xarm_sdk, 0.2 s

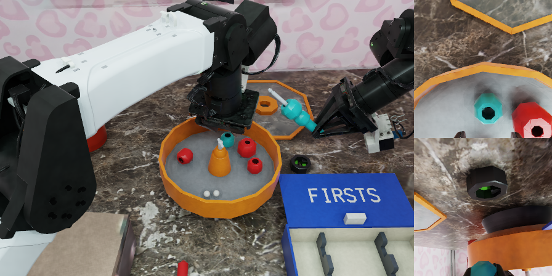R 414 -219 96, 4 67 -74, -98 19 11, 15. L 412 -44 109, 32 -12 -94, -37 -93 -1, 33. Camera -56 19 543, 71 -4 -70, -6 -100 0
right.set_servo_cartesian([413.7, -218.8, 96.5, 171.2, 41.8, -106.7])
right.set_gripper_position(136)
left.set_servo_cartesian([412.4, -44.3, 109.4, -179.2, -20.0, -22.0])
left.set_gripper_position(289)

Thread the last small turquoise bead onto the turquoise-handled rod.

right.set_servo_cartesian([413.7, -218.8, 96.5, 171.3, 41.8, -106.6])
right.set_gripper_position(2)
left.set_servo_cartesian([409.0, -46.1, 112.5, -180.0, -19.8, -22.6])
